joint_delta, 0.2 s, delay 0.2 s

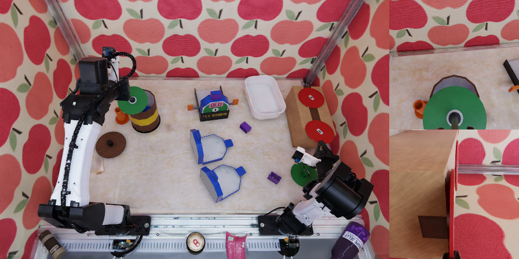R joints -48 88 6 78 -37 -92, 285 -466 139, 98 -18 -8, 8 -1 100, 2. L joints -4 78 98 -53 0 0, 380 280 389, 83 -6 -55, -8 -100 -1, 20. Camera -141 50 963, 51 -1 -86, 0 -100 1

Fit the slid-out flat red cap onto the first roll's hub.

R500440510407499505498 L476460455542524525480
